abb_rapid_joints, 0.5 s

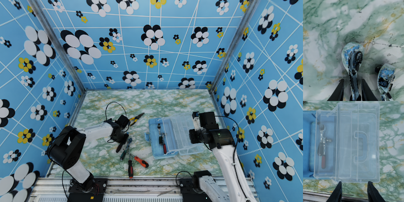R joints 7 53 61 -71 -1 -2, 208 -276 218, 45 7 -89, 14 -99 0, 39. L joints -31 97 52 -37 -2 -10, 261 151 17, 12 -4 -99, -36 -93 0, 28. Camera -114 -53 901, 63 1 -77, 1 -100 -1
T_ROB_R: MoveAbsJ [6.9,53.1,61.5,-70.9,-0.9,-1.7], vmax, fine, tool0;
T_ROB_R: g_MoveTo 39.3;
T_ROB_L: MoveAbsJ [-30.8,97.1,52.3,-36.7,-1.7,-9.9], vmax, fine, tool0;
T_ROB_L: g_MoveTo 28.4;

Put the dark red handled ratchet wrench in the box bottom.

T_ROB_R: g_MoveTo 39.7;
T_ROB_L: MoveAbsJ [-30.8,97.0,53.0,-37.7,-1.8,-10.3], vmax, fine, tool0;
T_ROB_L: g_MoveTo 0.0;
